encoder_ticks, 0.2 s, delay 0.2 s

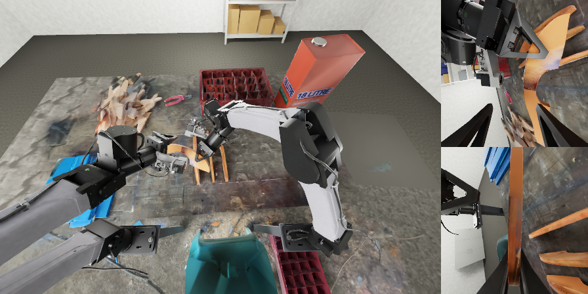R joints 40 135 102 -51 -49 -16, 273 85 160, -44 63 -64, 65 -27 -71, 12. L joints -21 62 27 -2 12 90, 288 169 233, 64 -46 -61, -58 23 -78, 69. Camera 50 9 683, 46 -2 -89, -1 -100 2
2499,3587,3212,1462,1490,1870,12,1805,2759,2354,2025,2184,3071,69

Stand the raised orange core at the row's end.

2497,3468,3056,1579,1596,1995,0,1946,2597,2324,1795,2293,3187,70
